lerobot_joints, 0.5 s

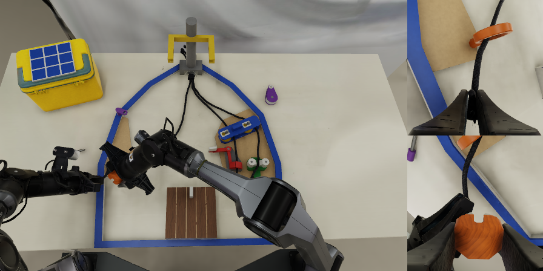R joints 54 125 -106 32 50 77, 225 205 138, -6 59 -80, -61 -66 -44, 37. L joints 28 86 -31 -47 55 74, 232 268 85, 28 -54 -79, -30 -83 46, 7. Camera 9 14 857, 42 -5 -90, -2 -100 5
{"right_j1.pos": 54.3, "right_j2.pos": 124.8, "right_j3.pos": -105.6, "right_j4.pos": 32.0, "right_j5.pos": 49.8, "right_j6.pos": 77.0, "right_grip.pos": 38, "left_j1.pos": 28.3, "left_j2.pos": 86.1, "left_j3.pos": -31.1, "left_j4.pos": -46.7, "left_j5.pos": 54.9, "left_j6.pos": 74.2, "left_grip.pos": 7}

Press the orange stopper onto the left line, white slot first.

{"right_j1.pos": 56.2, "right_j2.pos": 127.7, "right_j3.pos": -109.3, "right_j4.pos": 29.7, "right_j5.pos": 49.9, "right_j6.pos": 79.9, "right_grip.pos": 27, "left_j1.pos": 28.8, "left_j2.pos": 79.7, "left_j3.pos": -30.5, "left_j4.pos": -39.1, "left_j5.pos": 60.5, "left_j6.pos": 65.5, "left_grip.pos": 0}
